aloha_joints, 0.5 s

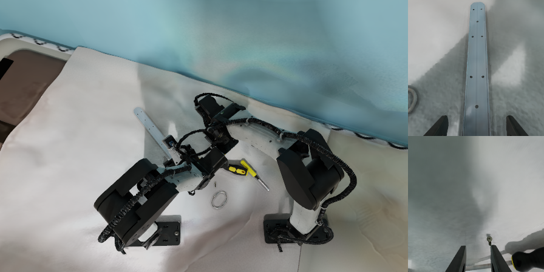R joints 39 110 74 -47 0 88, 288 5 41, 9 8 -99, -74 -66 -11, 26. L joints -46 96 33 -20 -54 -80, 258 158 30, 63 51 -59, 62 -78 -2, 59. Camera -7 53 867, 36 0 -93, -2 -100 -1
[-0.806, 1.672, 0.568, -0.351, -0.937, -1.404, 0.63, 0.681, 1.924, 1.295, -0.828, -0.006, 1.529, 0.28]

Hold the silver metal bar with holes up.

[-0.808, 1.663, 0.578, -0.355, -0.938, -1.406, 0.64, 0.680, 1.928, 1.293, -0.845, -0.007, 1.531, 0.27]
